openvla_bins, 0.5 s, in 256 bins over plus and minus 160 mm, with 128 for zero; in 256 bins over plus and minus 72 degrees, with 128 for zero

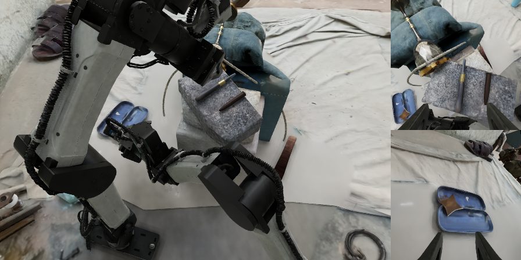R -211 12 835, -63 -34 70, 50 -86 3, 40. L 18 -133 542, 46 7 88, 69 59 -41, 70. Camera 782, -1 -57 -82

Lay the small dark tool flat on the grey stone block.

128 128 128 128 128 128 109 128 128 128 128 128 128 191
